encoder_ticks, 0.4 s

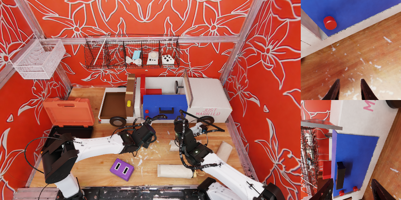R joints 36 56 30 -1 33 96, 306 -198 183, 92 -1 -38, -38 -16 -91, 62. L joints -58 100 63 -18 -27 -22, 287 -15 89, 64 -19 -74, -42 -90 -13, 33. Camera -127 -54 874, 65 1 -76, 0 -100 -1
2453,2682,2394,2032,2423,3146,62,1384,3189,2761,1839,1746,1798,33

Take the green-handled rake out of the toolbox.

2537,2828,2448,2215,2526,3237,62,1410,3125,2700,1749,1593,1599,32
